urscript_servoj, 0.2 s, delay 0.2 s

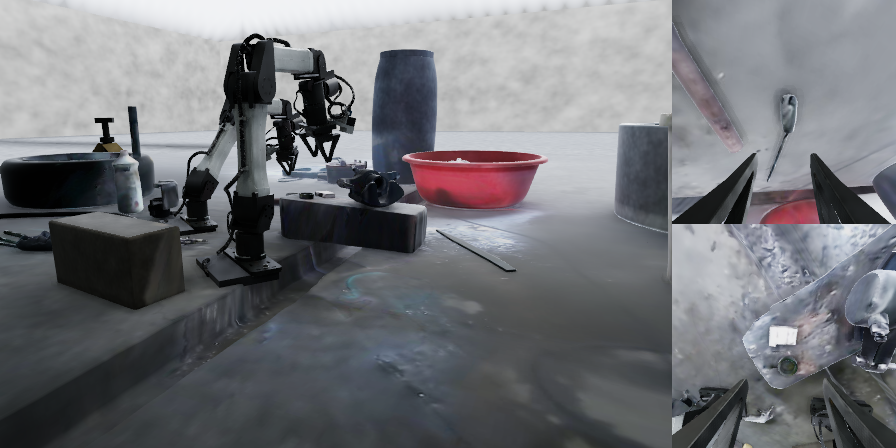R joints 31 91 94 -80 0 33, 277 -62 294, 20 11 -97, -1 -99 -12, 75. L joints 30 132 128 -75 1 -110, 430 474 193, 18 8 -98, 63 76 18, 54. Camera -331 -1163 394, 50 84 -23, 86 -51 -1
servoj([0.5464, 1.5932, 1.6429, -1.3885, 0.0077, 0.5712]) # right
rq_move(51) # right
servoj([0.5212, 2.3112, 2.2395, -1.3010, 0.0187, -1.9261]) # left
rq_move(108) # left

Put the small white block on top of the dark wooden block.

servoj([0.5452, 1.5495, 1.6761, -1.4690, 0.0094, 0.5674]) # right
rq_move(48) # right
servoj([0.5158, 2.2540, 2.2316, -1.3337, 0.0245, -1.9234]) # left
rq_move(107) # left
